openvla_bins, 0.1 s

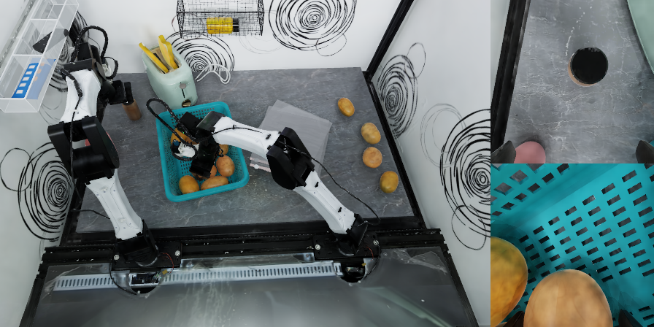R -147 21 985, -25 55 80, 24 -77 60, 73. L -437 -208 958, -11 10 99, 97 -22 13, 91. Camera 901, 1 -49 -87

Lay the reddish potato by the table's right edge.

128 128 128 128 128 128 196 128 128 128 128 128 128 255
